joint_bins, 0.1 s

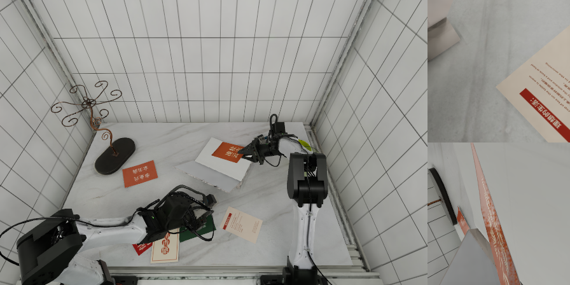R joints -1 131 98 -37 -58 38, 492 -174 76, 20 84 -50, -36 -41 -84, 21. L joints -55 87 36 16 3 13, 225 -36 92, 42 -71 -56, -90 -41 -15, 9. Camera -116 -53 876, 65 0 -76, 0 -100 0

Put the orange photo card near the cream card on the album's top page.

128 128 132 120 132 126 69 128 128 128 128 128 128 25
